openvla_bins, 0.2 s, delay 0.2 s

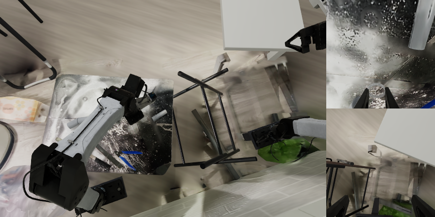R 435 -219 505, -17 -20 96, 93 -35 9, 95. L -127 26 714, 0 22 97, 56 81 -18, 25. Camera 749, 0 -23 -97

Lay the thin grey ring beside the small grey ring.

112 144 135 127 127 110 255 109 116 130 128 127 123 47
